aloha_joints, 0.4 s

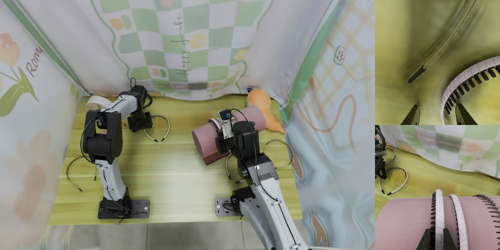R joints 15 39 41 -39 -6 -4, 237 -149 220, 75 31 -59, 37 -93 0, 15. L joints -8 116 77 -52 0 -24, 353 179 13, -3 0 -100, 27 -96 -1, 42. Camera -111 -38 954, 46 1 -89, -2 -100 -2
[-0.139, 2.028, 1.335, -0.908, 0.005, -0.416, 0.46, 0.262, 0.673, 0.716, -0.675, -0.098, -0.068, 0.17]

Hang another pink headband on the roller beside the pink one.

[-0.144, 2.037, 1.336, -0.901, 0.005, -0.412, 0.45, 0.254, 0.665, 0.709, -0.672, -0.120, -0.082, 0.00]
